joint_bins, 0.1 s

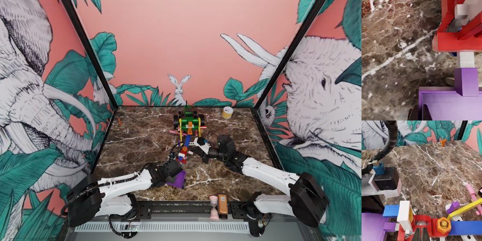R joints 38 74 38 11 -30 -16, 250 -3 185, 32 88 -36, 94 -33 4, 1. L joints -59 69 35 -32 -20 -37, 182 116 60, 48 -15 -86, -30 -95 -1, 3. Camera -118 71 880, 63 -2 -77, 0 -100 2

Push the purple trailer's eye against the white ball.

126 125 126 127 127 126 6 128 128 128 128 128 128 0
